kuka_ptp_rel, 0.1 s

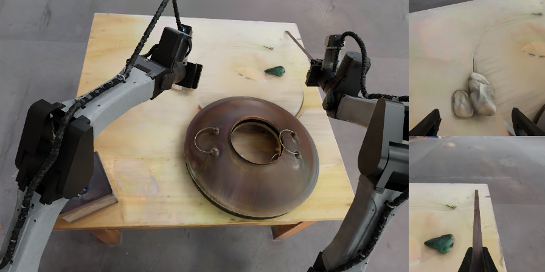R joints -15 127 80 27 -13 -6, 602 -421 112, 94 -2 -33, -1 -100 3, 12. L joints -31 141 122 -21 -7 -8, 573 -25 102, 71 -28 -65, -36 -93 2, 80. Camera 3 -1 704, 50 -10 -86, -5 -99 9

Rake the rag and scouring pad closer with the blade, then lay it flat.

R: PTP_REL {A1 0.09, A2 0.29, A3 0.24, A4 -0.72, A5 0.38, A6 -0.26}
R: GRIP(8.7)
L: PTP_REL {A1 0.03, A2 -0.18, A3 -0.44, A4 -0.33, A5 0.16, A6 0.07}
L: GRIP(80.9)
